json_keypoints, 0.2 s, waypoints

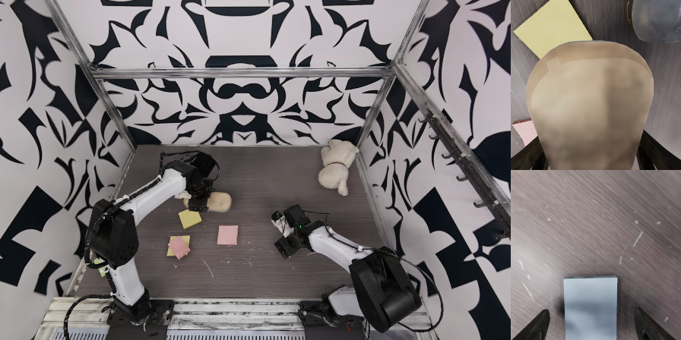R 231 -182 25, 26 19 -95, 63 -78 2, 81. L 360 133 114, 21 -3 -98, 97 -9 21, 77. Camera -118 -66 901, 62 1 -78, 1 -100 0
{"right": {"points": [199.2, -205.4, 138.9, 199.2, -143.1, 24.6, 262.6, -221.8, 26.4]}, "left": {"points": [334.8, 137.2, 230.8, 407.0, 128.9, 123.8, 313.0, 138.0, 103.3]}}

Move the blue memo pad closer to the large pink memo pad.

{"right": {"points": [195.8, -208.1, 124.4, 193.2, -144.0, 10.9, 258.2, -222.8, 10.9]}, "left": {"points": [375.1, 89.8, 211.5, 423.6, 82.3, 98.5, 369.5, 91.0, 88.5]}}
